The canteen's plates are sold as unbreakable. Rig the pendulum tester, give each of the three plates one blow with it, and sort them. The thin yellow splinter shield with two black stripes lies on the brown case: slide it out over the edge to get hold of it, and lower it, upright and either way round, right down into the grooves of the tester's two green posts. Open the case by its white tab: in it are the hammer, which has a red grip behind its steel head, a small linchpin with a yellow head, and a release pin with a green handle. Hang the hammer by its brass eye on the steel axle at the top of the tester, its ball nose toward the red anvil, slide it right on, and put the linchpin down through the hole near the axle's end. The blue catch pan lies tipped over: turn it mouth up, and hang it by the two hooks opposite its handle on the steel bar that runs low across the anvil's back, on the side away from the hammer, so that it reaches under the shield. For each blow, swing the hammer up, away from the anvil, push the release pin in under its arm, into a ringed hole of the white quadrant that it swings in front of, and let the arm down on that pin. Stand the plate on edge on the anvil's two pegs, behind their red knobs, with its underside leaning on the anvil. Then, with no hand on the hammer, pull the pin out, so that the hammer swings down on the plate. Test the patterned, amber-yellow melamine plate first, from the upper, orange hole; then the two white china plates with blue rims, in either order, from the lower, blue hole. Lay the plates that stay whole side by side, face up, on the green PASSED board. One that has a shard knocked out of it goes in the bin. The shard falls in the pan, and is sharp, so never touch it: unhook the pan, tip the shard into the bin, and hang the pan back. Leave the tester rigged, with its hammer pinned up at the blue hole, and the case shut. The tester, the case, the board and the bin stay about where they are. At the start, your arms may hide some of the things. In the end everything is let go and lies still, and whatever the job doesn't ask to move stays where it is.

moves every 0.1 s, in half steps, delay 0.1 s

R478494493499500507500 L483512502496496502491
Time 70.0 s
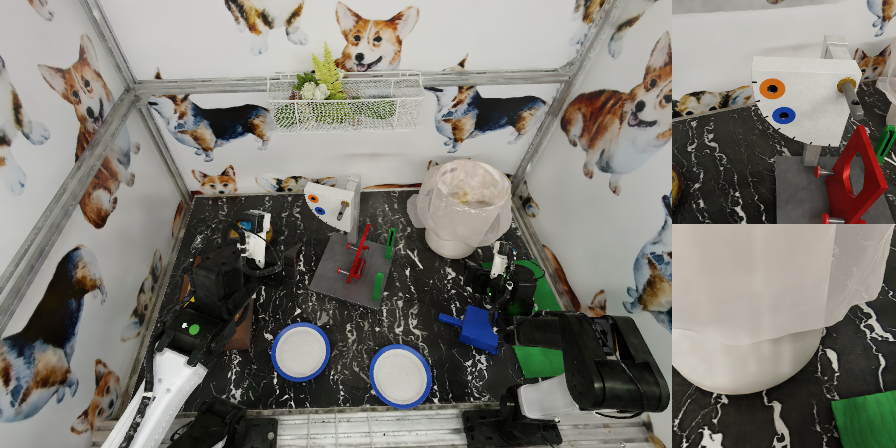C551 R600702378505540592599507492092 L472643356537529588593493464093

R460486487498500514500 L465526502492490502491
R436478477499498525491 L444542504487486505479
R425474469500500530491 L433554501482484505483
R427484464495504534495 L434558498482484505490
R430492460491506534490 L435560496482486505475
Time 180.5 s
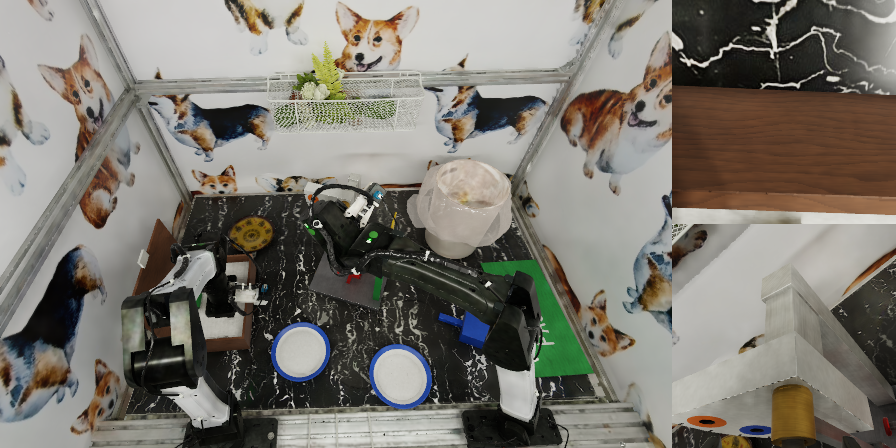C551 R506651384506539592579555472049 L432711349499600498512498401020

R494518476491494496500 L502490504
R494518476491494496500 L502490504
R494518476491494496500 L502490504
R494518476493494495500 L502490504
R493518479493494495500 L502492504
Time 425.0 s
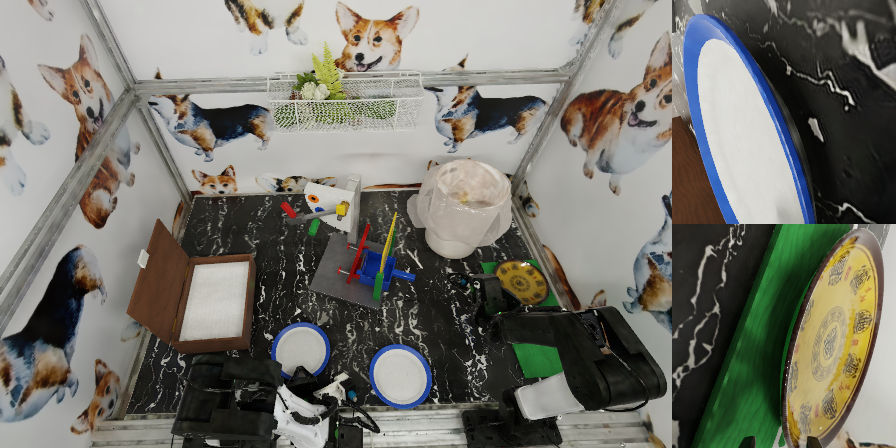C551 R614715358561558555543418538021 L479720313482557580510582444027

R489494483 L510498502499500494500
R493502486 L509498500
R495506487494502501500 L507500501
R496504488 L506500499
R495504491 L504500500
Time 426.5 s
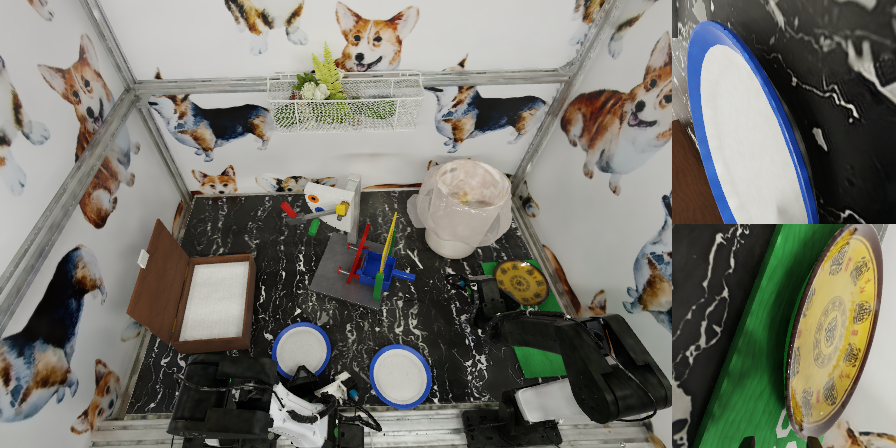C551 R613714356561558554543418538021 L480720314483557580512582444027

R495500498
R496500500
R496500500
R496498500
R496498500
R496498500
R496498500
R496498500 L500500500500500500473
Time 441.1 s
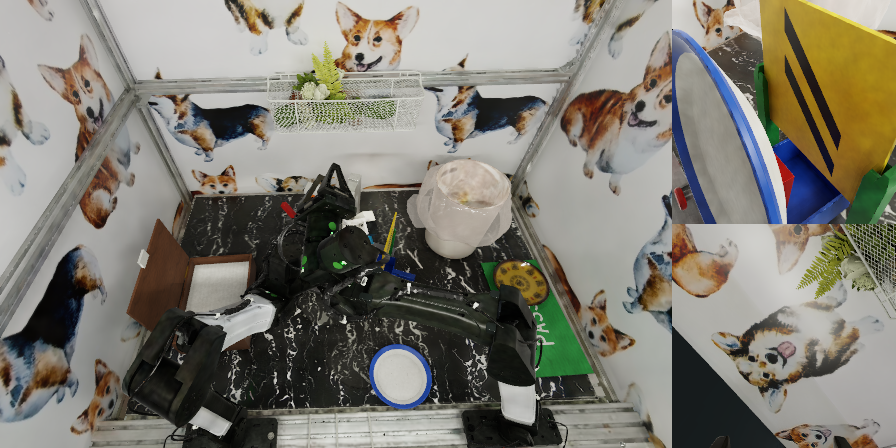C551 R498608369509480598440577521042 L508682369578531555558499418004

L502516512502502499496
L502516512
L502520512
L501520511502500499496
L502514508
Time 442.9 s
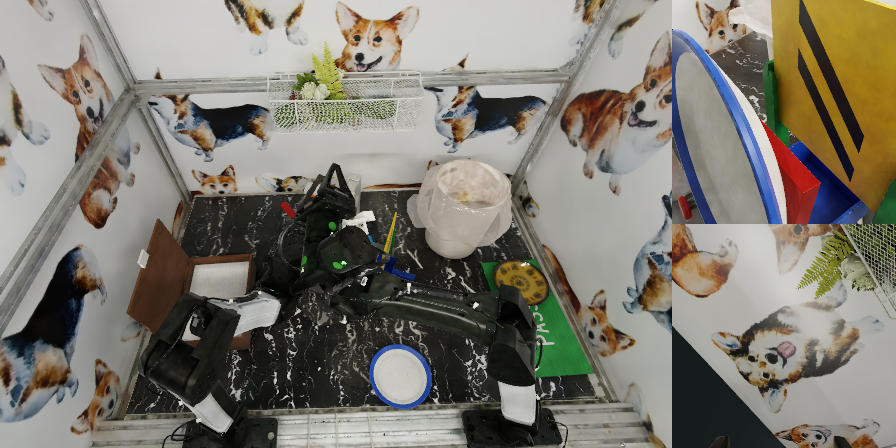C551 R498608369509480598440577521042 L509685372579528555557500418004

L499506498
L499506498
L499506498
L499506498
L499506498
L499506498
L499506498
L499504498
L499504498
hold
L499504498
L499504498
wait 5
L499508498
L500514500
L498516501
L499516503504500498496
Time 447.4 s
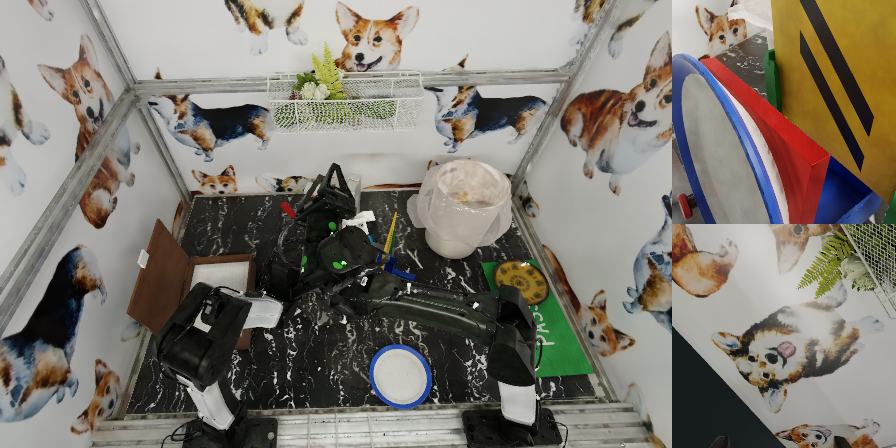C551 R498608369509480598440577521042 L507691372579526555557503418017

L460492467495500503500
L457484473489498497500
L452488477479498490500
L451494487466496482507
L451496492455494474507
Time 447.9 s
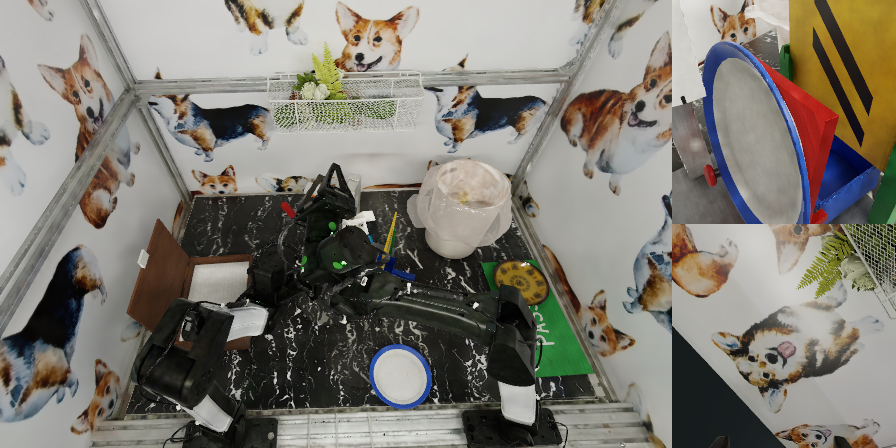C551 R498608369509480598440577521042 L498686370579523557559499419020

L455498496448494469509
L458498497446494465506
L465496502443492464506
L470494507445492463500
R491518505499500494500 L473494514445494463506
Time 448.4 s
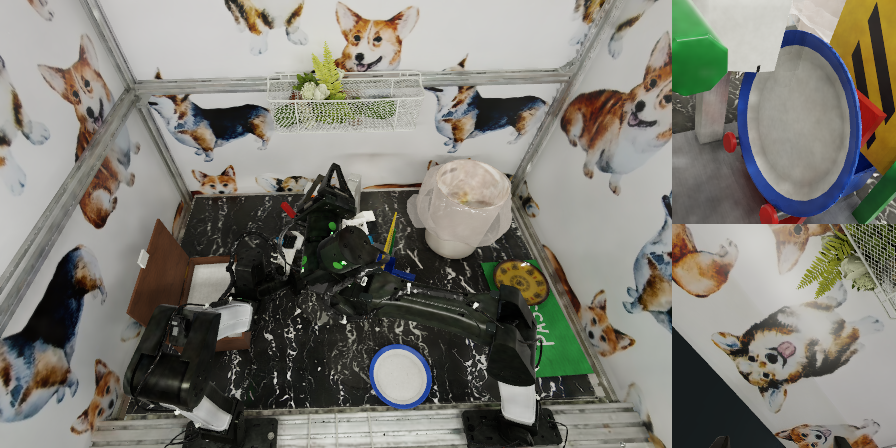C551 R498608369509480598440577521042 L488686372579523557561467428031

R482538509495500487500 L473496518443492464505
R470564516492502475500 L478504518445494468505
R458590519489502465500 L483512515446494470500
R451608523486502460500 L489514513450496474500
R454618524484502456500 L489516513451496476506
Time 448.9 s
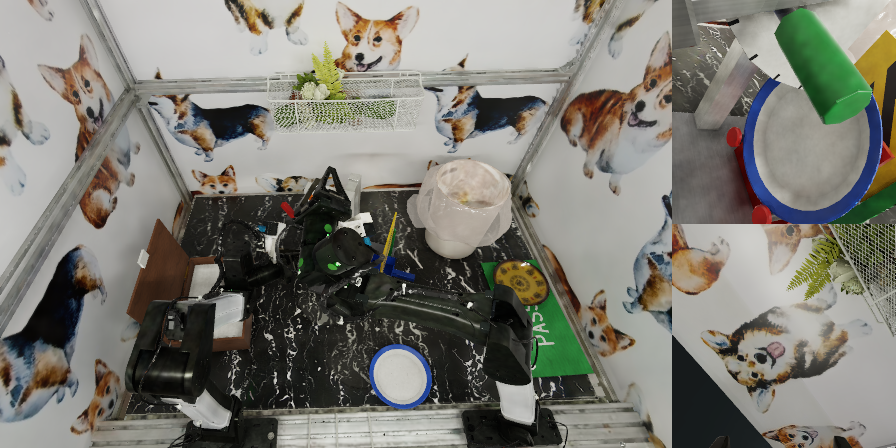C551 R494615371507482598447583519042 L482684376581521555555440442037

R458618524484502456500 L487514514454496477506
R464612521485504458500 L487514514454494477500
R466616522485504458500 L487516514454494477500
R470620520484504456500 L487514514454494477500
R474620520484504456500 L488514515455494478500
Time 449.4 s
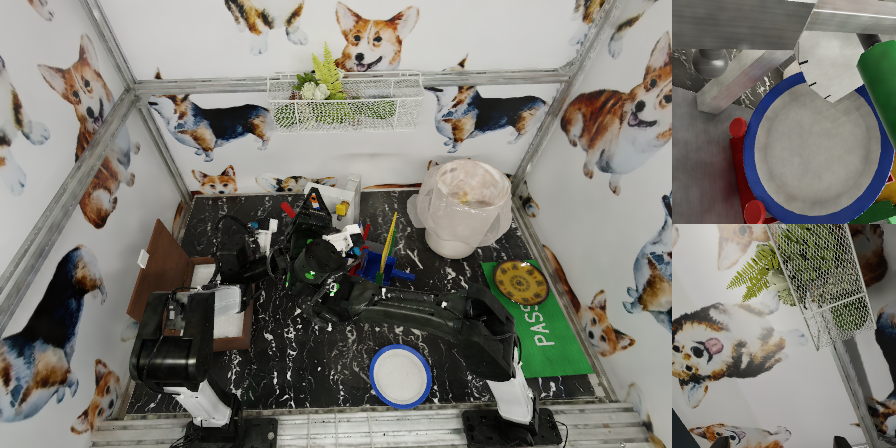C551 R487631374504488599466593513042 L479686380582522554548423458042

R480620517484504456500 L488514515454494477500
R482622518484504456500 L487516514451494476500
R488614515486504460500 L486516512455494478500
R489612514486506460500 L485516515451494476500
R493608513487506462500 L483516515448492473500
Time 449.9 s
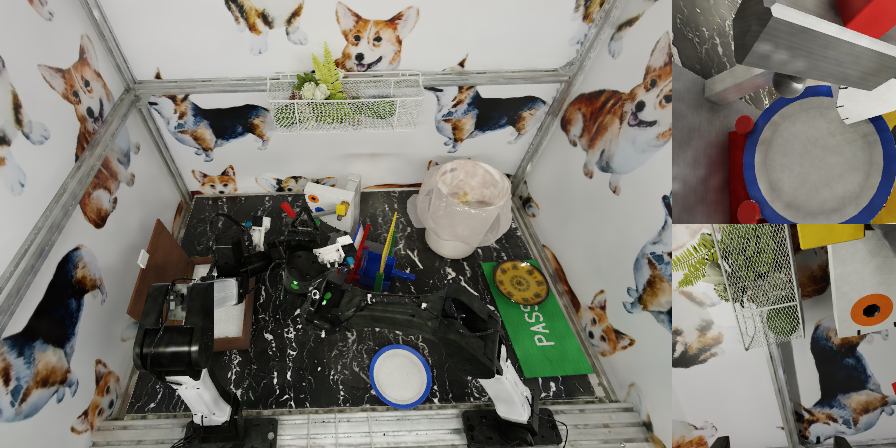C551 R483648375503495600487599506042 L476687383582522552539411477042

R498586510489504470500 L489514513455494478500
R503582510490504472500 L489514510458494479500
R505574509492504475500 L490512507460496480500
R504574507492504475500 L491512509461494482500
R504576507492504475500 L490512507464494483500
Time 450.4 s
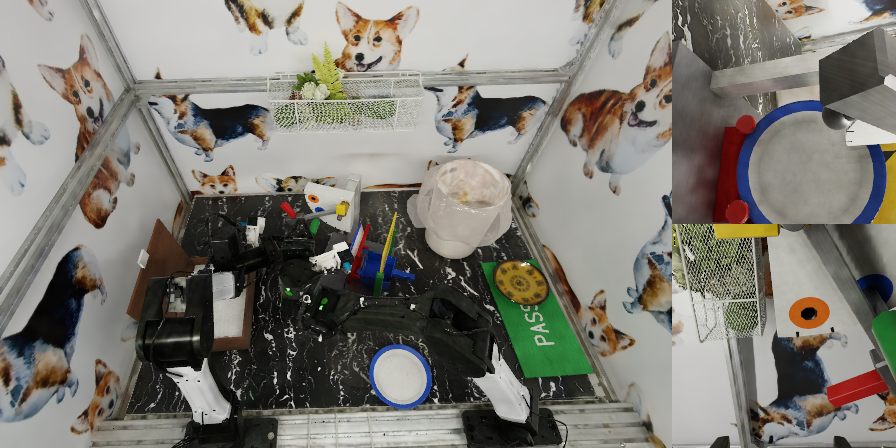C551 R481657376502498600499600502042 L473688386583522552529404495042

R504570507492504477500 L494512505470496486500
R506562508493504479500 L496510505474498489500
R508558507493504481500 L496510505477498490500
R508558507493504483500 L497508504478498491500
R508558507493504483500 L497508504478498491500
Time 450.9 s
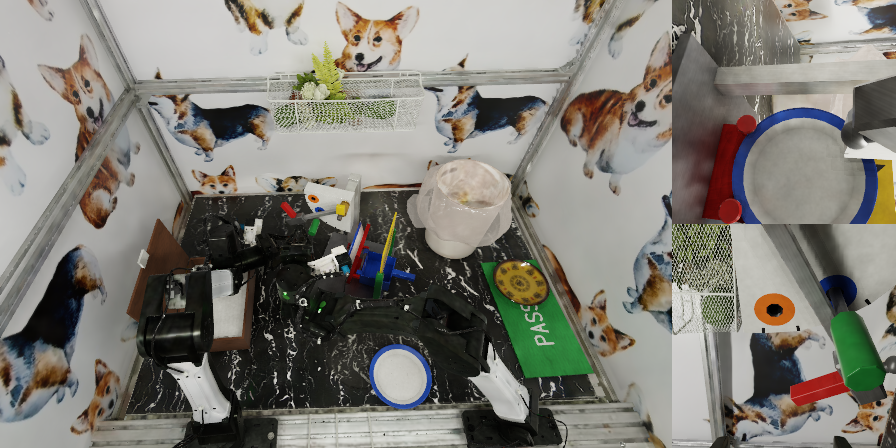C551 R480662376502500600506600499042 L472689387583522551523403504042

R508558507493504483500 L497508504480498492500
R510554506494504485500 L498508501481498494500
R510546506495504487500 L498510501484498495500
R510540506496504488500 L500508500485500497500
R510538506497504490500 L500508500487500498500
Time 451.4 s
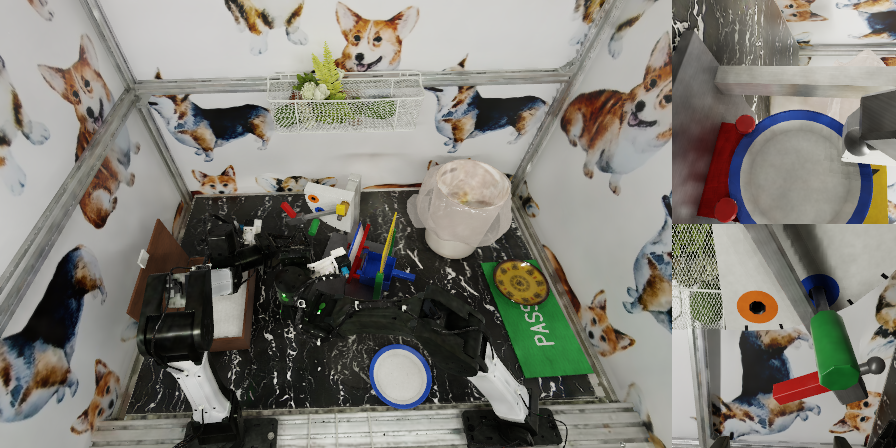C551 R480665376502501600509600498042 L472689388583522551521403508042

R510538506497504490500 L500508500487500498500
R510538506497504490500 L500508500487500498500
R510538506495504491500 L500508500487500498500
R510538506496504493500 L500508500487498498500
R510536506496504493500 L500508500487498498500
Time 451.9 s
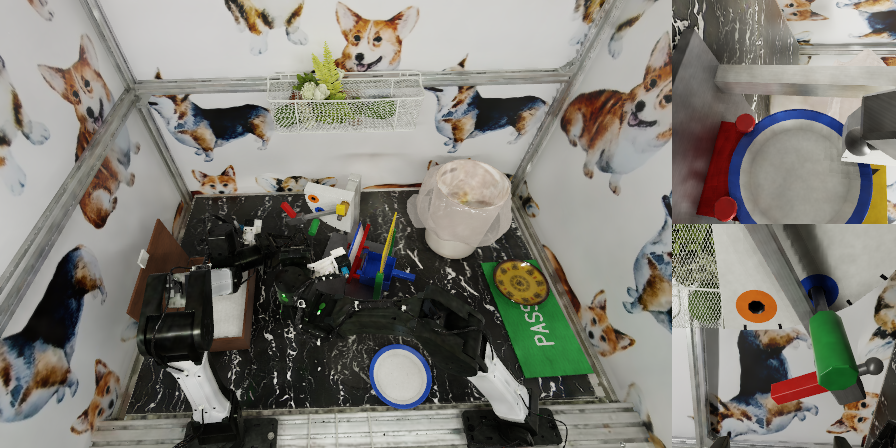C551 R480665376502502600511599498042 L472689387583522551521403508042

R510536506496504493500 L500508500487498498500
R510536506496504493500 L500508500487498498500
R510536506496504493500 L500508500487500498500
R510534506497504495500 L498508501490500498500
R510534506497504495500 L499506503492500497500
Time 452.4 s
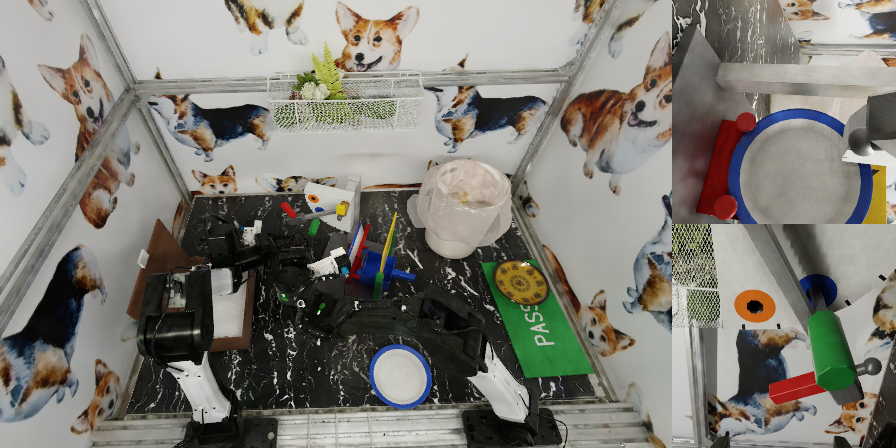C551 R480666376502502600511599498042 L472689387583523550521403510042

R510532506497504495500 L500506500493500499500
R510526506498504496500 L500506500493500499500
R510524506498504496500 L500504500493500499500
R510524506498504496500 L500504500493500499500
R510524506498504496500 L500504500493500499500
R510524506498504496500 L500504500493500499500
R510524506498504496500 L501502502493500499500
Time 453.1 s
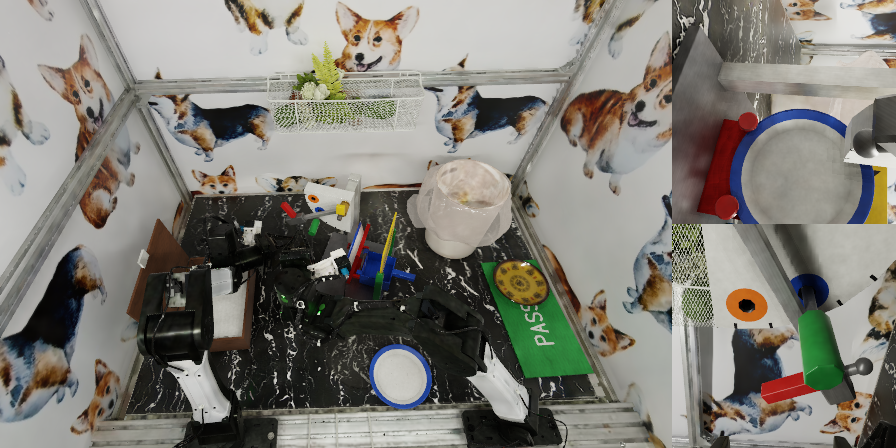C551 R480667376502502600513599497042 L471690387583523550521403511042

R509520504
R506512503
R504502500
R503496501
R502496499
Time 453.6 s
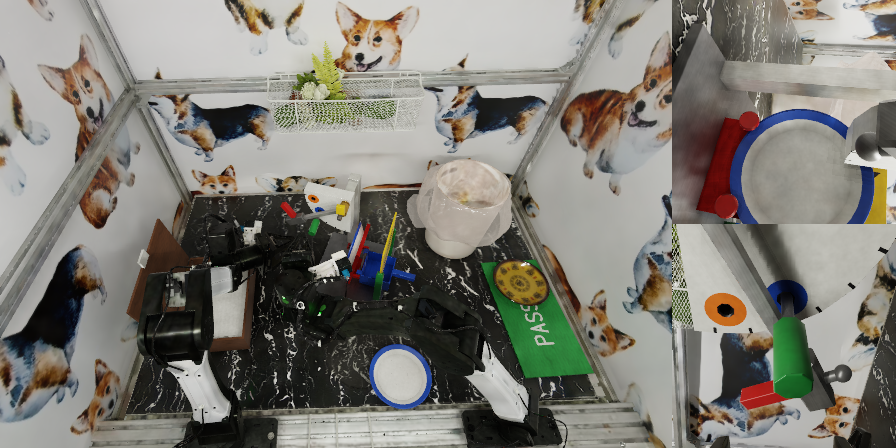C551 R481670377503503600515599496042 L471690388583524550521403513042

R502496499
R502496499
R503496501
R502496499
R502496499
R502496499
R502496499
R506496512
R510498524500500500500
R514498536
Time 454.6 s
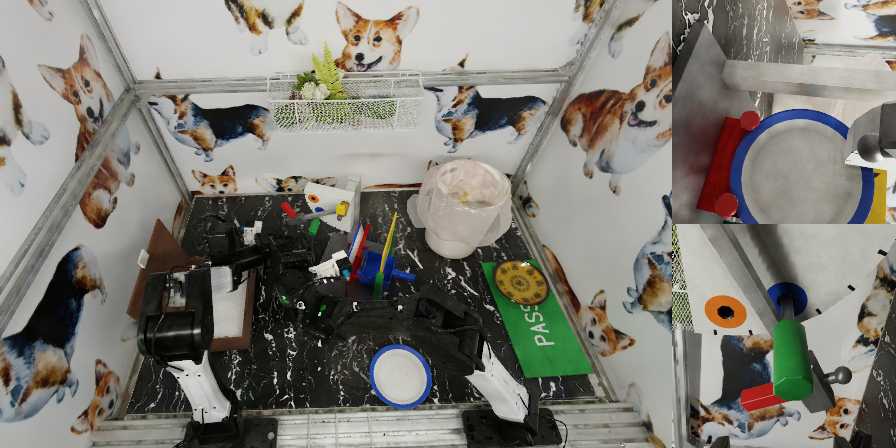C551 R482670378505503600515599496042 L471690388583525550520403514043

R514500540501498497500
R505500527
R498500522500494496500
R493500517500492496500
R494500519500492496500
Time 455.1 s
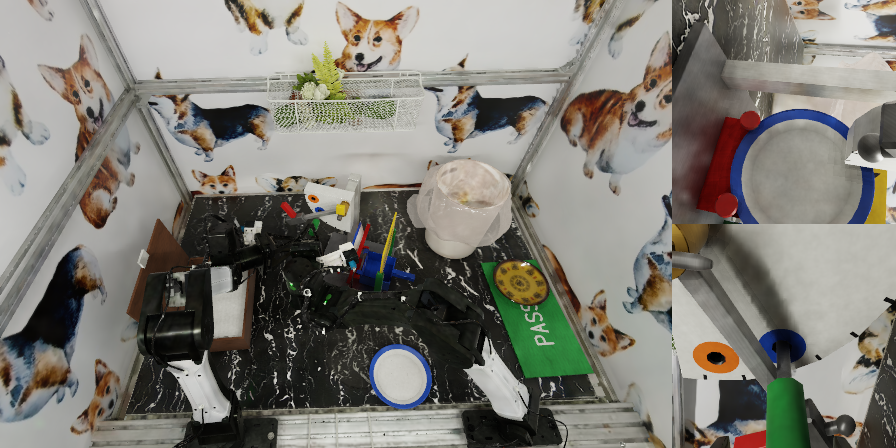C551 R486671384507503600515599496042 L471690388583525550520403514043

R496500518500492496500
R496498518500494496500
R495498516500494496500
R493498513498494496500
R492498511498494496500
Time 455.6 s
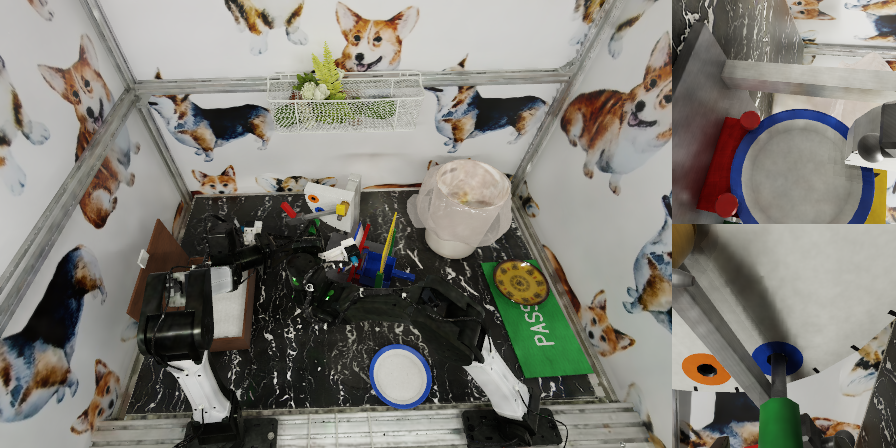C551 R487671387506503600516599496042 L471690388583525550520403514043

R491496509499494498500
R491494509
R490492507
R491492505
R490492503
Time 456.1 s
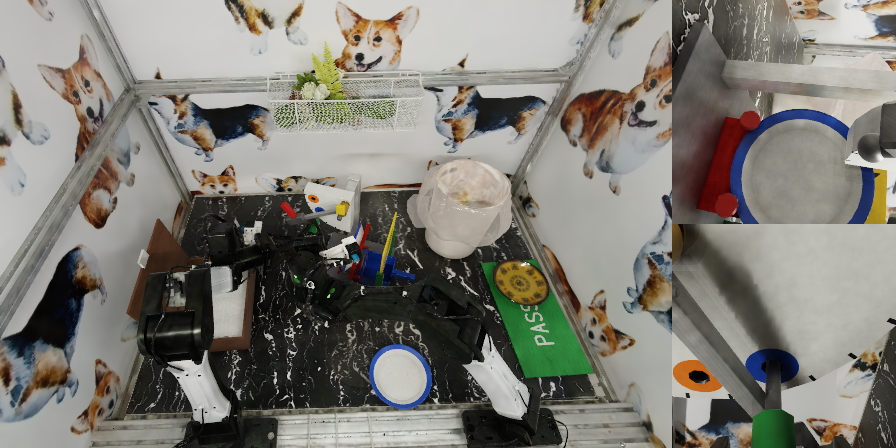C551 R488672388506504600517598495042 L471690388583525550520403514043

R490492503
R490492503
R490492503
R490492503
R492492502
R494492501
R496492502
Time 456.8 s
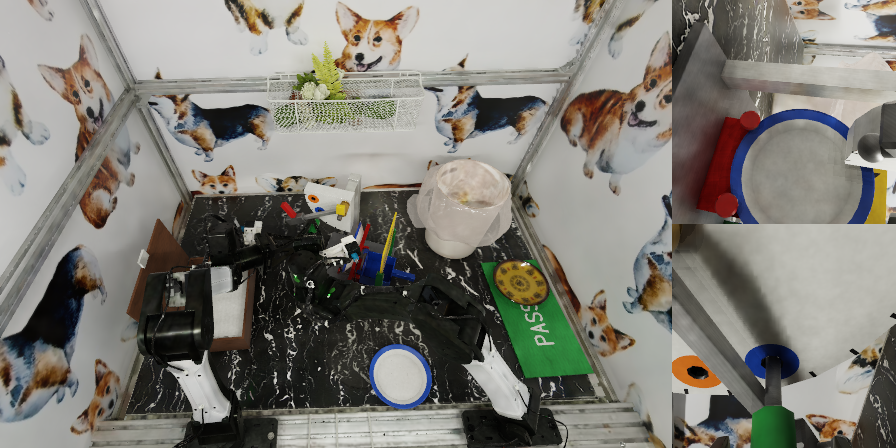C551 R487672388504504600517598495042 L471690388583525550520403514043

R496494502
R496492502
R498492501
R498494501
R498496501
R498496501
R498496501
R498496501
R498496501
hold
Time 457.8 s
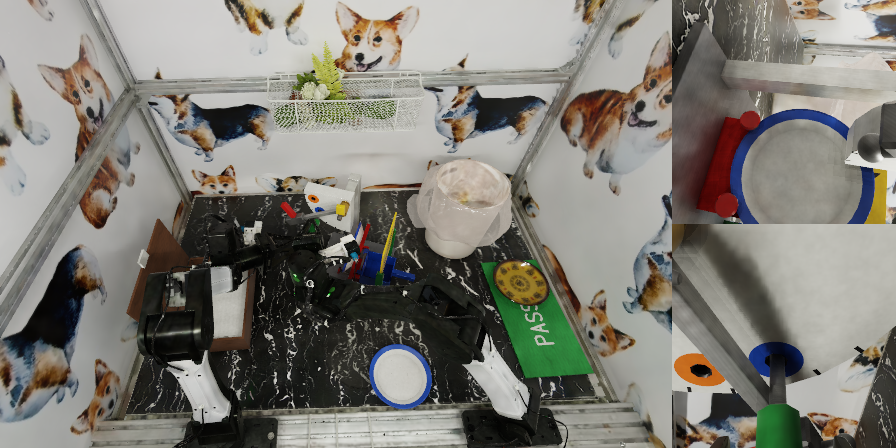C551 R487671389504504600517598495042 L471690388583525550520403514043

hold
hold
hold
hold
R500500500501500497460
R500500500502500499460
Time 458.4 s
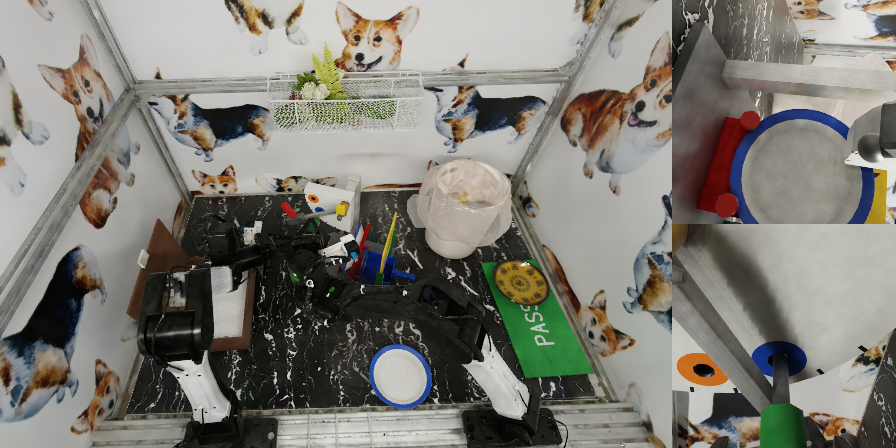C551 R486671389504504600517598496022 L471690388583525550520403514043

R497498495498500501478
R496496488495500503483
R494496480495500503483
R492496472496500502483
R489496456
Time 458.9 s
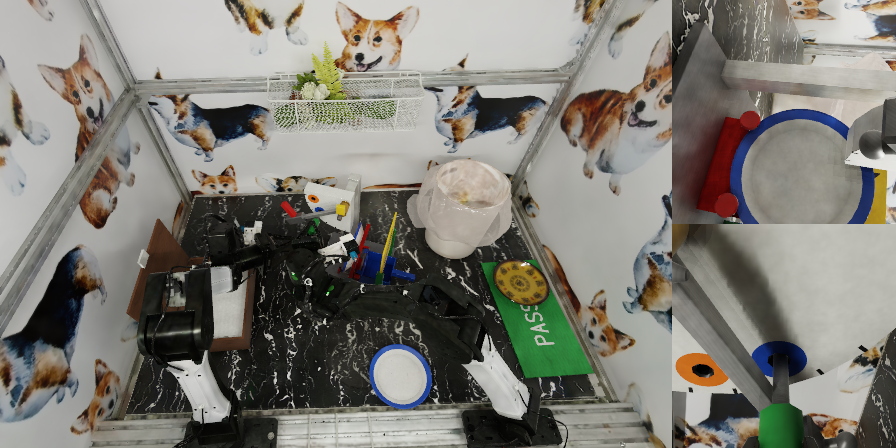C551 R486671389504505600517598494018 L471690388583524550520403514043

R480496436
R476496423
R475496416
R477498422
R482498431
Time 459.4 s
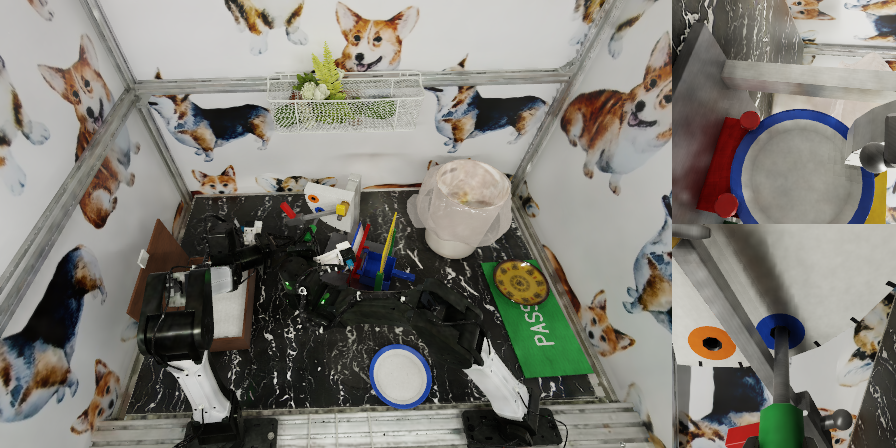C551 R484672381506506600519598493018 L471690388583524550520403514043

R484488443
R483470455502496512490
R480464456503494514490
R479462455503494514490
R478460457506492515490
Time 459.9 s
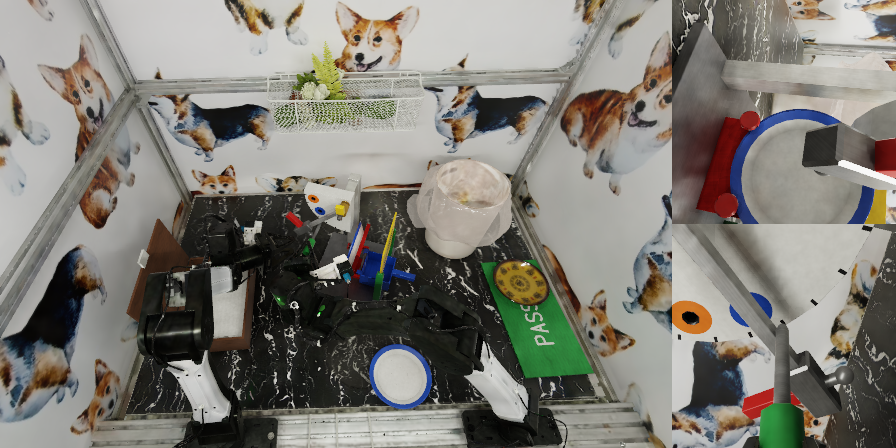C551 R483676376509508599523597490018 L471690388583524550520403514043

R478458457506492515490
R484458465506494515490
R496460479505498513490
R502462487504500512490
R503462489504500512490
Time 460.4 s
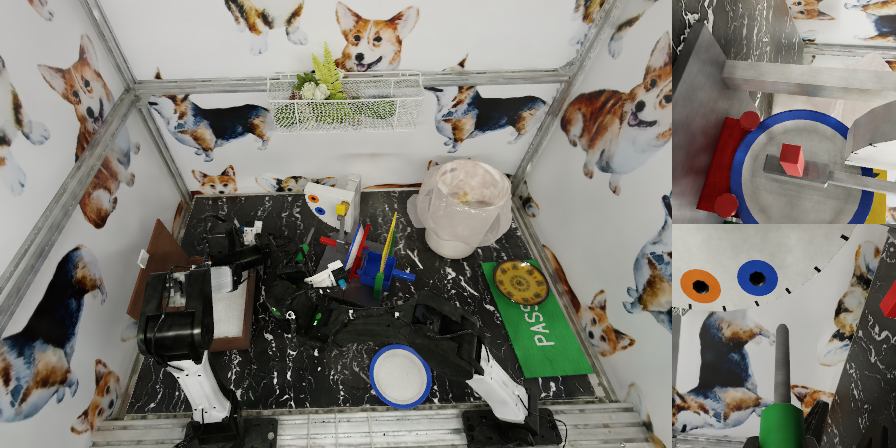C551 R480675372504507600522597492018 L471690388583524550520403514043

R503462489504500512490
R503462489504500512490
R503462489504500512490
R503462489504500512490
R503464489504500512490
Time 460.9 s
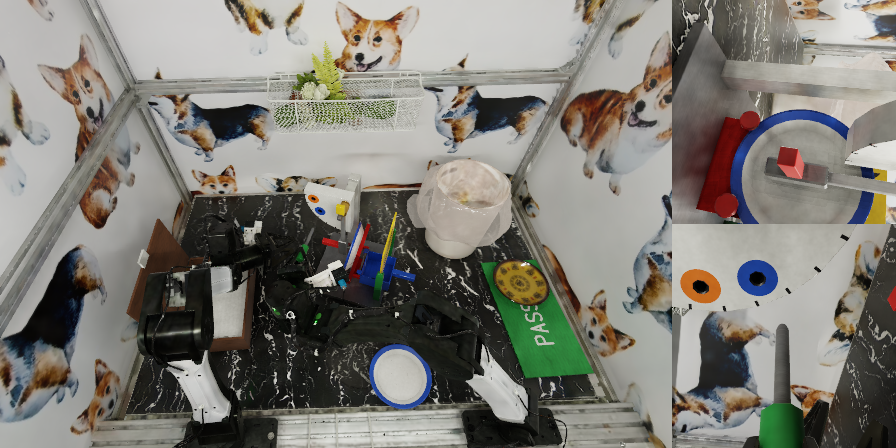C551 R480675372504507600521597492018 L471690388583524550520403514043

R503468489503500510490
R503480492502500508490
R502494495
R502500495
R502500495
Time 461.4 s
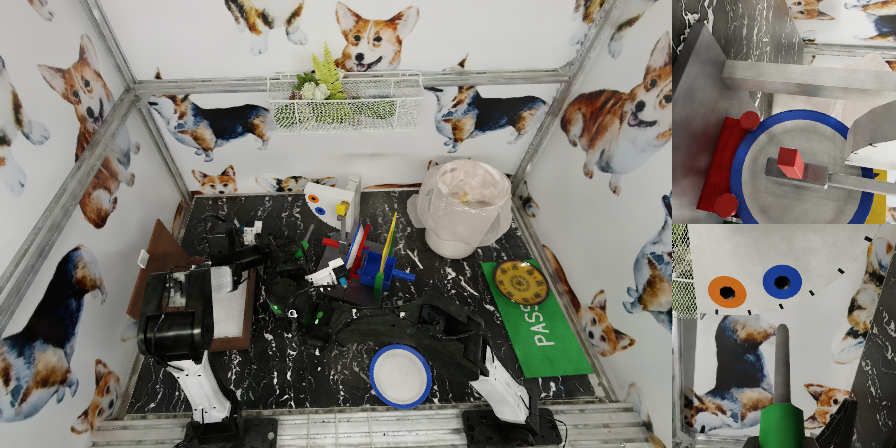C551 R480670371504506600517598493018 L471690388583524550520403514043

R502502495
R502500495
R503500496
R502500495
R502500495
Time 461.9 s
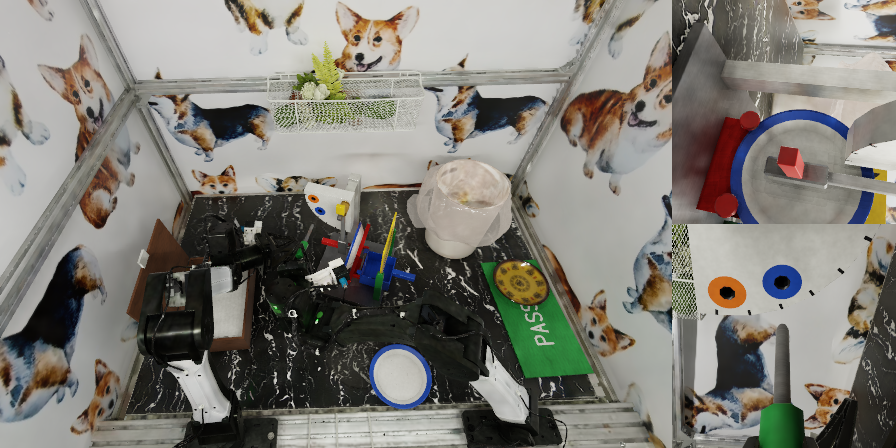C551 R480670371504506600517598493018 L471690388583524550520403514043

R502502495
R502500495
R502500495
R502500495
R502500495
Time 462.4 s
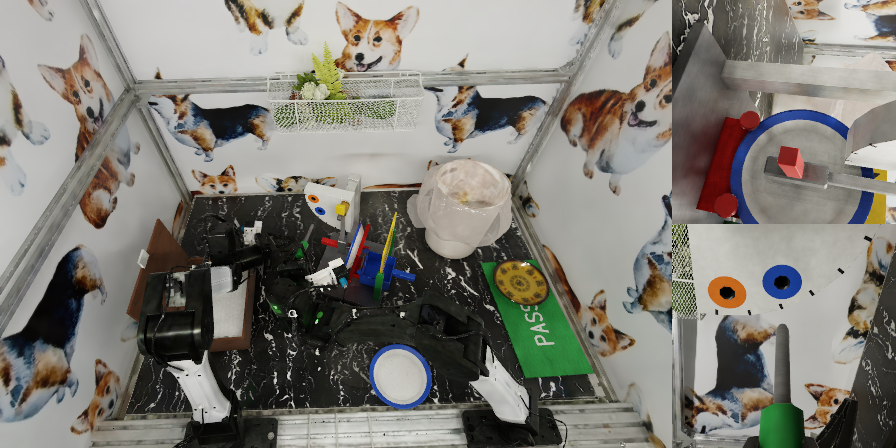C551 R480670371504506600517598493018 L471690388583524550520403514043

R503502496
R503500496
R504502498
R504502498
R504502498
R504502498
R504500498
R504500498
R504502498
R504502498
R504500500
R504502500
R504502500
R504502500
R504500500
R504500500
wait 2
R508496498500496500490 L518504500503500496500
R511494499500490500490 L535508502503500494500
R513486500501482502490 L553516502503500489500
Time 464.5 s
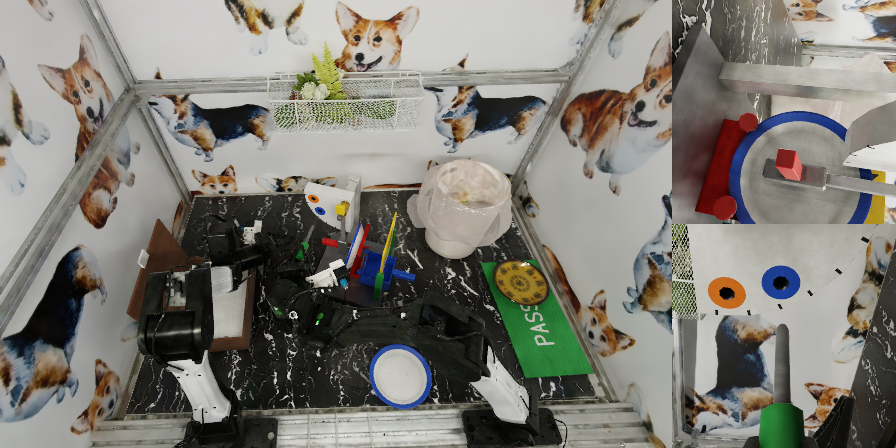C551 R481671370503506600517598493018 L473689389583523550520403512043

R511480503503476505490 L564522498502500487500
R508478507503474505490 L564518501503496485500
R504480507502474504490 L559510505506494486500
R499488512501482502490 L553500511508494485500
R495496512502488499490 L548498514510494484500
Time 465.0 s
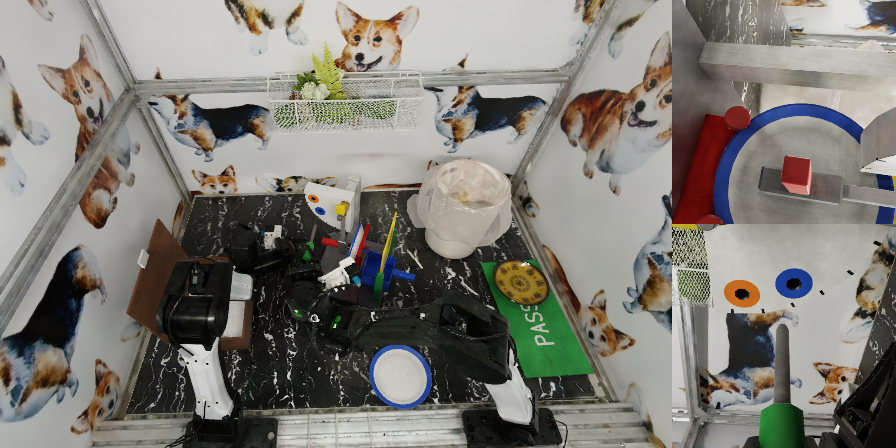C551 R484667368491506599514599496018 L487694389586516549512401511043

R492502511501492497490 L541496517510494484500
R494508510500494496490 L535494520510494484500
R496508509500494496490 L523488518511496486500
R497508511500496496490 L519480519511496487500
R497508511 L515482517511496490500
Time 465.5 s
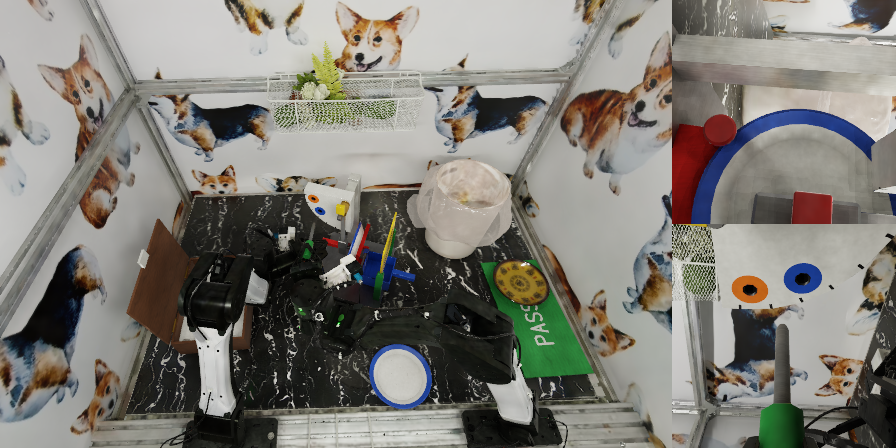C551 R484666368488505599513599496018 L494696391586508550504400508043

R497506511 L516486514509496491500
R497506511 L519492510507498492500
R497506511 L515494508505498493500
R497506511 L514494509504498495500
R498506510 L511494508
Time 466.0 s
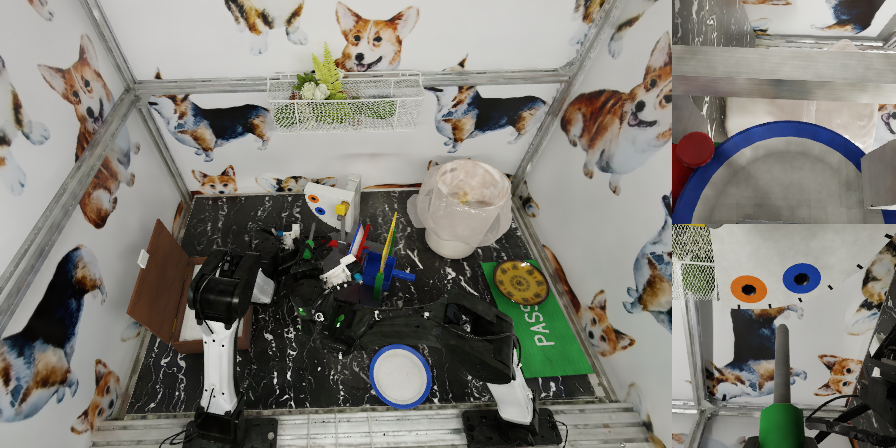C551 R484666368488505599513599497018 L497696393586502550500400504043

R497506508 L511496508
R497506504 L507498505
R496506502 L504502503
R496506502
R498506501
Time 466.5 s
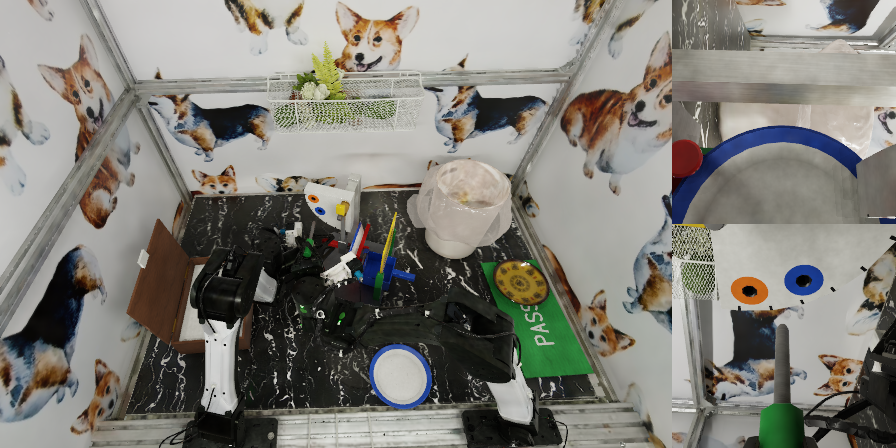C551 R484666369488505599514599497018 L498695394586501551500400503043

R498506501
R498506501
R498506501
R498506501
R498506501
R498506501
R498506501
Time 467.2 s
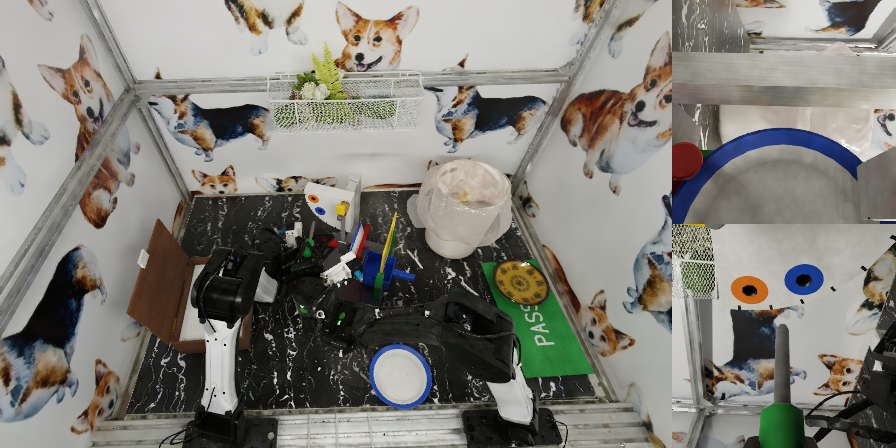C551 R484666369487505599514599497018 L498695394586501551499400503043

R498506501
R498506501
R498506501 L500500500500500500460
R498506501 L500500500500500500460
R498506501 L500500500500500500478
R498506501 L498502501498500501486
R498506501 L500502500498500501486
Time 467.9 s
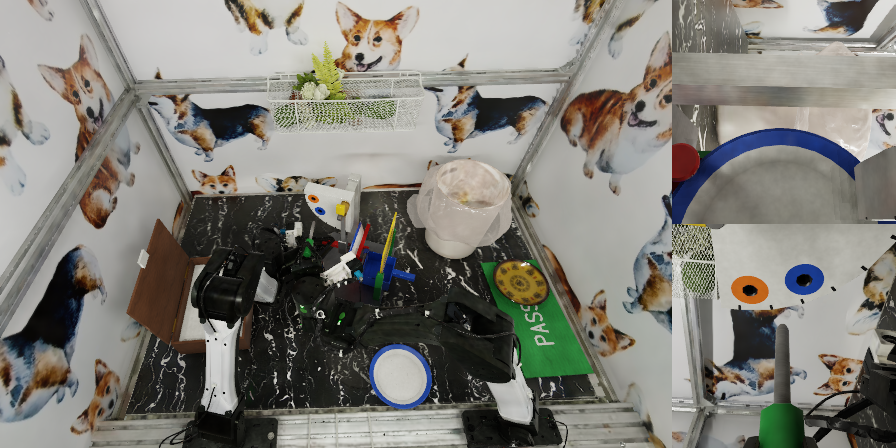C551 R484666369487505599514599497018 L498695394586500551499400502015

R498504501 L500504500498500501486
L500504500
hold
L490500503501500506490
L480498506503500514490
L471494509506500524490
